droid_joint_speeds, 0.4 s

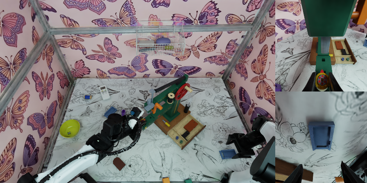R joints -37 83 50 -66 -11 49, 172 -387 69, -1 26 -97, -100 -7 0, 64. L joints -38 61 33 7 12 6, 263 58 213, 60 -72 -34, -77 -63 -1, 23. Camera -108 70 880, 64 1 -77, 0 -100 -2

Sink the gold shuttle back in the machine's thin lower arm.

[0.00, 0.00, 0.00, 0.00, 0.00, 0.00, 0.30, 0.00, 0.00, -0.01, 0.01, 0.00, -0.01, 0.88]
